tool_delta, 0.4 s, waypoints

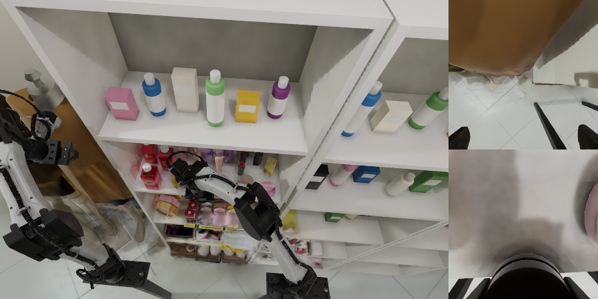R -66 932 419, 8 98 19, 99 -6 -10, 61. L -493 653 426, 6 88 47, 100 -2 -9, 94. Camera 1315, 2 82 57, 100 -2 0

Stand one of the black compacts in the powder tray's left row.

R499494483506501499497 L500500500
